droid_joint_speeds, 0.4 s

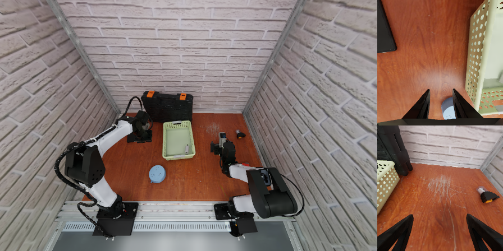R joints 3 84 20 40 6 -2, 375 -272 98, 91 2 -41, 5 -100 7, 91. L joints -15 104 84 -59 0 -20, 370 203 116, 18 -5 -98, 7 -100 6, 40. Camera -48 -61 800, 63 0 -78, 0 -100 1

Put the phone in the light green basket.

[0.00, 0.00, 0.00, 0.00, 0.00, 0.00, 0.00, 0.27, 0.21, 0.21, -0.04, 0.01, 0.19, 0.57]
